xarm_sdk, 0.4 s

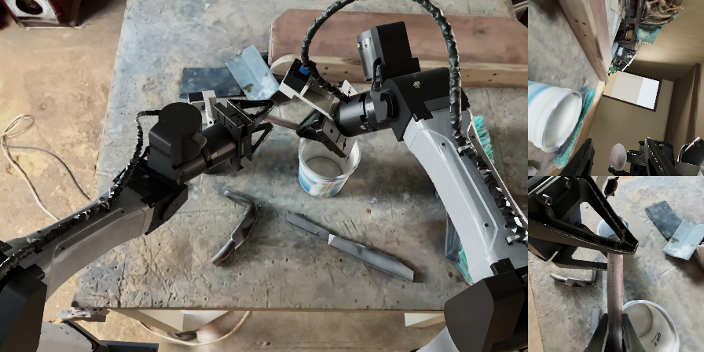R 366 -65 234, 19 63 -76, 93 -36 -7, 13. L 390 -2 227, 65 -72 -23, 30 -3 95, 47. Camera 5 -17 864, 40 2 -92, 5 -100 0
right.set_servo_cartesian([366.2, -64.8, 234.3, -174.8, -40.7, 65.5])
right.set_gripper_position(121)
left.set_servo_cartesian([390.4, -2.5, 226.9, 103.6, 11.5, 44.6])
left.set_gripper_position(426)

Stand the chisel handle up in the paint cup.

right.set_servo_cartesian([365.8, -64.6, 235.2, -175.1, -40.8, 66.0])
right.set_gripper_position(0)
left.set_servo_cartesian([390.7, -2.5, 226.3, 103.7, 11.6, 44.7])
left.set_gripper_position(0)
